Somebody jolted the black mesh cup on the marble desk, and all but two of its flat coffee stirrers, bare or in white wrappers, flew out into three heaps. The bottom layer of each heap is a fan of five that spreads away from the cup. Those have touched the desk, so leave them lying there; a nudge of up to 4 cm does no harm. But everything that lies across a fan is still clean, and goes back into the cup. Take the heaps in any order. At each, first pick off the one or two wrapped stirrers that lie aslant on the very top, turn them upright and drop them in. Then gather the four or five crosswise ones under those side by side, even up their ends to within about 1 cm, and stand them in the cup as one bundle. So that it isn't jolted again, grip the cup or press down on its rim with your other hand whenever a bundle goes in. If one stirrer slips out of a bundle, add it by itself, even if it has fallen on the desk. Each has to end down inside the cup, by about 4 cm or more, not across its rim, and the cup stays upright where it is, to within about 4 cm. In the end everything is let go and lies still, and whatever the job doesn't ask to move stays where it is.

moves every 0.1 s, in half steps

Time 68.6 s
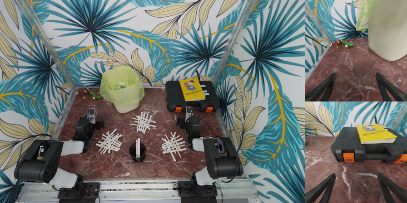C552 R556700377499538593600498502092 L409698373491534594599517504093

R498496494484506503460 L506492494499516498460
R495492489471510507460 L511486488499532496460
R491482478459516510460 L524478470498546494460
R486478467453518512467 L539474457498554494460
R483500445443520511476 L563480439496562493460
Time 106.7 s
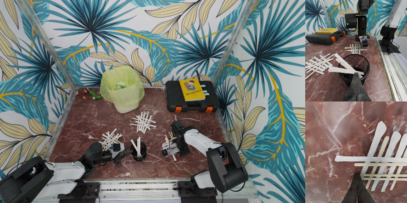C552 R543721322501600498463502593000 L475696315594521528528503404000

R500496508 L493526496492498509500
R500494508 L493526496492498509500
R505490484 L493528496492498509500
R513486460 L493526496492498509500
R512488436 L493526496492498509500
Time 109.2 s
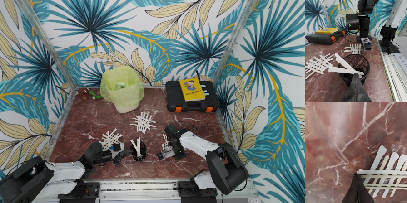C552 R536721318501600497463503593000 L475696315594521528528503404000

R496498526506500500500 L493526496492498509500
R501498516 L493526496492498509500
R502498514 L493526496492498509500
R502496512 L493526496492498509500
R501494510 L493526496492498509500
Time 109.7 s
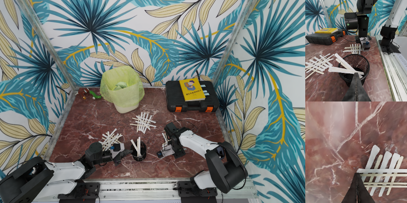C552 R536721320500600498463502593000 L475696315594521528528503404000

R511490480 L493528496492498509500
R520486450 L493528496492498509500
R522488447 L493526496492498509500
R516500428 L493526496492498509500
R509512418496500495500 L493526496492498509500
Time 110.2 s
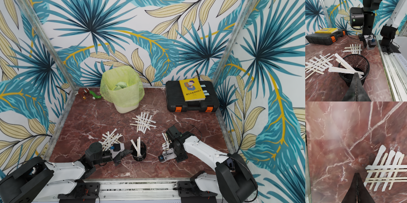C552 R537718313498600501462498592000 L475696315594521528528503404000

R507522435496502495500 L493528496492498509500
R510524465498506494500 L493526496492498509500
R509522495501508496500 L493526496492498509500
R508522506501506496500 L493526496492498509500
R503518516 L493528496492498509500
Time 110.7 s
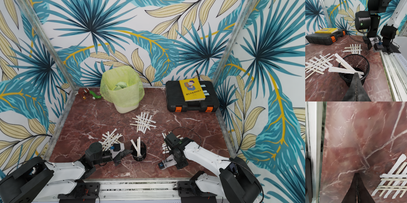C552 R537721306500600498461502592000 L475696315594521528528503404000

R500514521 L493528496492498509500
R496510528 L493526496492498509500
R492506536506502500500 L493526496492498509500
R490506543508500500500 L493526496492498509500
R489506547509500501500 L493528496492498509500
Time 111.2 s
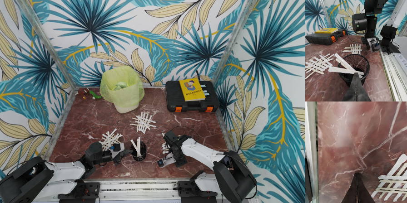C552 R537721309502600495463506593000 L475696315594521528528503404000

R486506550511498501500 L493526496492498509500
R485506553511498503500 L493526496492498509500
R483506553511498503500 L493526496492498509500
R483506553511498503500 L493528496492498509500
R484502549511498501500 L493528496492498509500
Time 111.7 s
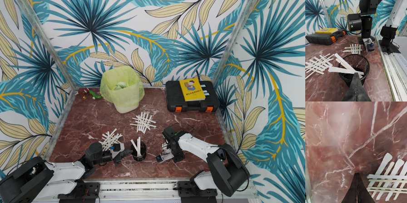C552 R535721315501600495463505593000 L475696315594521528528503404000

R486498544511498501500 L493526496492498509500
R492498536509500501500 L493526496492498509500
R497498526506500500500 L493526496492498509500
R501498516 L493526496492498509500
R502498512 L493526496492498509500
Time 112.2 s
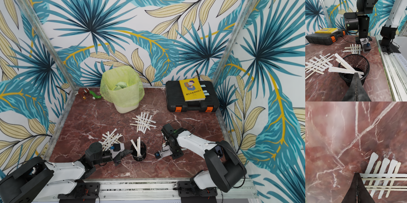C552 R533721319500600498464502593000 L475696315594521528528503404000

R501496510 L493528496492498509500
R501494510 L493528496492498509500
R504478505 L493528496492498509500
R506462498 L493526496492498509500
R503448524504516499500 L493526496492498509500
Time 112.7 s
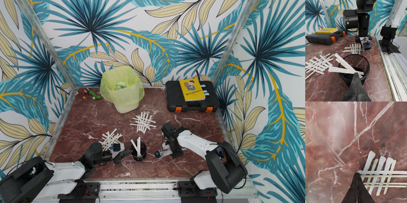C552 R533718319500600498464501593000 L475696315594521528528503404000

R500440548504532499500 L493526496492498509500
R503458543501530498500 L493526496492498509500
R506482521498522494500 L493526496492498509500
R513502494494510494500 L493528496492498509500
R512506492496506493500 L493528496492500509500
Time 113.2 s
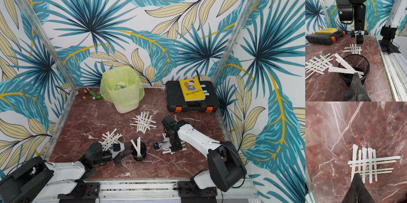C552 R532711325499600500475500597000 L475696315594521528528503404000

R508504498499504496500 L493528496492498509500
R506504500 L494526495492500509500
R506504500 L494526495492500509500
R504504501 L493526496492498509500
R504504499 L494526495492500509500
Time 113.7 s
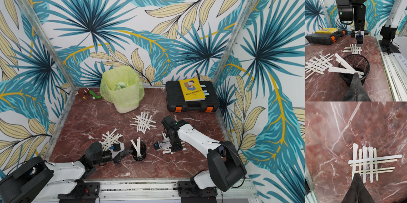C552 R532711325500600500476500597000 L475696315594521528528503404000

R502502499 L494526495492500509500
L493526496492498509500
L494526495492500509500
L494526495492500509500
L493526496492498509500
R498494528500514500540 L494526495492500509500
R494488556499526498540 L494526495492500509500
R489482568500530500540 L493526496492498509500
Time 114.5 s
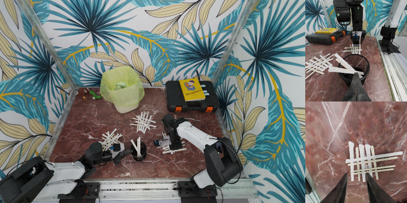C552 R533711329502600498484502599043 L475696315594521528528503404000

R483480576502532501540 L494526495492500509500
R487482567502530501533 L493526496492498509500
R489486560501530502514 L493526496492498509500
R490488551501526502500 L493526496492498509500
R493490531501518502500 L493526496492498509500
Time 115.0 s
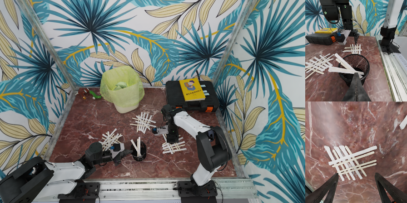C552 R531710342501600499502501600079 L475696315594521528528503404000

R493490525501516502500 L493526496492498509500
R492492523501516502500 L493528496492498509500
R492492528501518502500 L493528496492498509500
R490492528502516501500 L493528496492498509500
R491492526502516501500 L493526496492498509500
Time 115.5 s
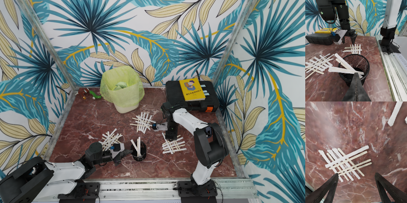C552 R530710346501600499512501599079 L475696315594521528528503404000

R491492526502514501500 L493526496492498509500
R493492525502514501500 L493526496492498509500
R494492523501512502500 L493526496492498509500
R495492516501546502500 L493526496492498509500
R495494512502580501500 L493528496492498509500
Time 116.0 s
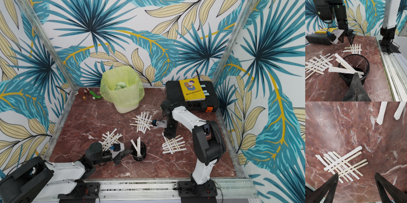C552 R530710349501600499526501596079 L475696315594521528528503404000

R494494508502608501500 L493528496492498509500
R494494506502624501500 L493526496492498509500
R494494508502632501500 L493526496492498509500
R494494508502636501500 L493526496492498509500
R494494508502598501500 L493528496492498509500
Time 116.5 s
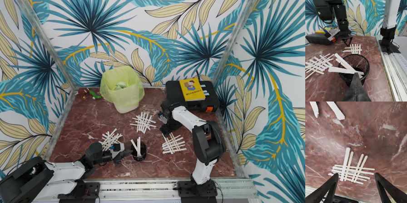C552 R530710348502600498583499555079 L475696315594521528528503404000

R494494508502562501500 L493526496492498509500
R492494509502532501500 L493526496492498509500
R493494511502516501500 L493526496492498509500
R493494511502508501500 L493528496492498509500
R493494511 L493528496492498509500
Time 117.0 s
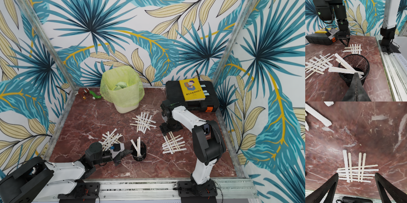C552 R530709348502600498593499537079 L475696315594521528528503404000

R493494511 L493526496492500509500
R494496506 L493526496492498509500
R495498504 L494526495492500509500
L494526494492500509500
L493526496492498509500
L494526495492500509500
L493526496492498509500
R498522499 L493526496492498509500
R496544499 L493526496492498509500
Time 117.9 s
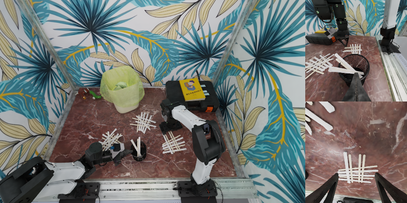C552 R529709350501600499593499536079 L475696315594521528528503404000

R495564497 L493528496492498509500
R494578495501502502500 L493528496492498509500
R493562498 L493526496492500509500
R490544503 L493526496492498509500
R492530507505500503500 L494526495492500509500
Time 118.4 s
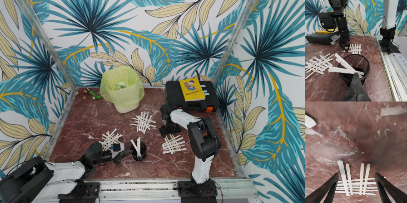C552 R529720349501600498593499536079 L475696315594521528528503404000

R492526502 L494526494492500509500
R495524497 L493526496492498509500
R498518492 L494526495492500509500
R498514492500500500490 L493526496492498509500
R498514492500500500490 L493526496492498509500
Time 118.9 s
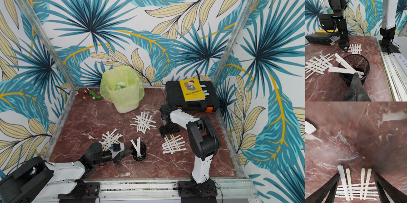C552 R528721350500600500594500535073 L475696315594521528528503404000

R499512490500498500481 L493526496492498509500
R501512489499498498486 L493528496492498509500
R501512489499500498478 L493528496492498509500
R503510489498500499485 L493526496492498509500
R505506490497500497484 L493526496492498509500
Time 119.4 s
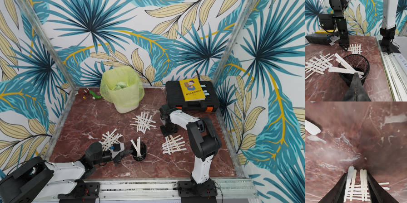C552 R527721350499600501593500536041 L475696315594521528528503404000

R505506490497500497492 L493526496492498509500
R505506490495500497489 L493526496492498509500
R505504490497500497493 L493526496492498509500
R505504490497500497491 L493528496492498509500
R505504490495500497495 L493528496492498509500
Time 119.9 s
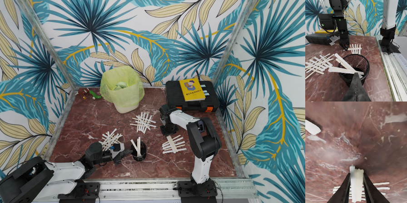C552 R527721350499600501593500536026 L475696315594521528528503404000

R505504490495500497492 L493528496492498509500
R505504490495500497493 L493526496492498509500
R506502492497500497494 L493526496492498509500
R506502492497500497504 L493526496492498509500
R506484492 L493526496492498509500
R506466492 L493526496492498509500
R506440492 L493528496492500509500
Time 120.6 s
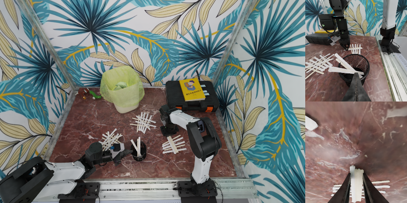C552 R528721348501600498593500536025 L475696315594521528528503404000

R502416499 L493528496492498509500
R495420512505500503500 L494526495492500509500
R495434512507500504500 L494526494492500509500
R498456507507500504500 L493526496492498509500
R498466507507500502500 L494526495492500509500
